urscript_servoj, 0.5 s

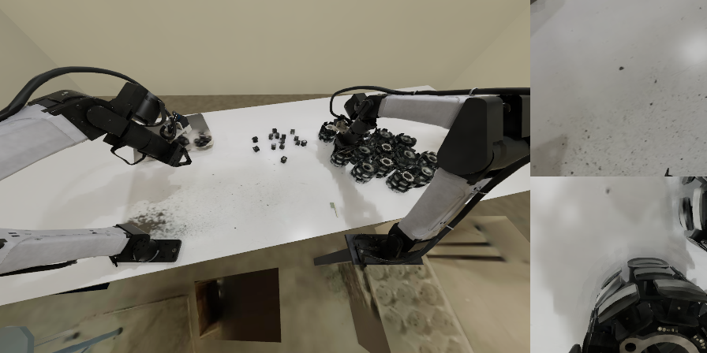R joints 10 112 85 -55 0 -4, 396 -326 75, 15 4 -99, 25 -97 0, 34. L joints -25 74 69 -64 1 1, 256 284 191, 33 -15 -93, -43 -90 0, 47. Camera -61 1 573, 54 1 -84, 0 -100 -1
servoj([0.1773, 1.9533, 1.4907, -0.9558, -0.0002, -0.0672]) # right
rq_move(160) # right
servoj([-0.4295, 1.2919, 1.2022, -1.1227, 0.0090, 0.0240]) # left
rq_move(125) # left

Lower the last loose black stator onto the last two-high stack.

servoj([0.1774, 1.9564, 1.5036, -0.9630, -0.0001, -0.0670]) # right
rq_move(119) # right
rq_move(124) # left
